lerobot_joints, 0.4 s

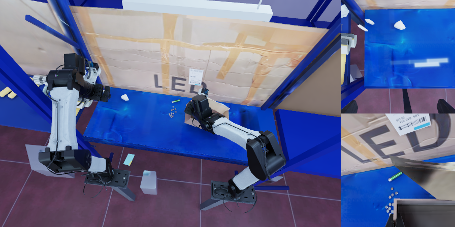R joints 37 91 56 0 14 42, 387 -69 166, 78 28 -56, 1 -90 -44, 3. L joints 12 77 98 -84 6 12, 277 352 319, 46 0 -89, -3 -100 -1, 95. Camera -176 0 938, 54 4 -84, 11 -99 3
{"right_j1.pos": 37.2, "right_j2.pos": 91.2, "right_j3.pos": 55.8, "right_j4.pos": 0.1, "right_j5.pos": 14.3, "right_j6.pos": 41.5, "right_grip.pos": 4, "left_j1.pos": 12.2, "left_j2.pos": 77.3, "left_j3.pos": 98.4, "left_j4.pos": -84.1, "left_j5.pos": 5.8, "left_j6.pos": 12.4, "left_grip.pos": 100}

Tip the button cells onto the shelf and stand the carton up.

{"right_j1.pos": 41.8, "right_j2.pos": 105.9, "right_j3.pos": 51.6, "right_j4.pos": 7.7, "right_j5.pos": 30.1, "right_j6.pos": 27.0, "right_grip.pos": 0, "left_j1.pos": 12.2, "left_j2.pos": 77.3, "left_j3.pos": 98.4, "left_j4.pos": -84.1, "left_j5.pos": 5.8, "left_j6.pos": 12.4, "left_grip.pos": 100}
